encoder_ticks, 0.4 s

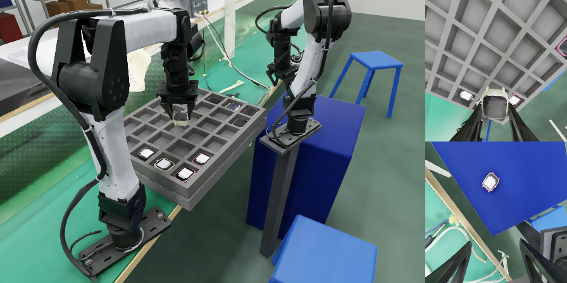R joints -31 79 47 -56 11 68, 171 -448 59, -6 -18 -98, -99 16 3, 74. L joints -63 92 82 -76 -1 -20, 140 48 160, 6 -6 -100, -68 -73 1, 41. Camera -402 403 581, 59 -51 -62, -65 -76 0
1697,2943,2582,1407,2172,2824,74,1335,3092,2985,1179,2038,1823,41

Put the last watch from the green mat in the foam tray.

1528,3218,2705,1525,2217,3106,75,1275,3429,3407,1110,2055,2083,34
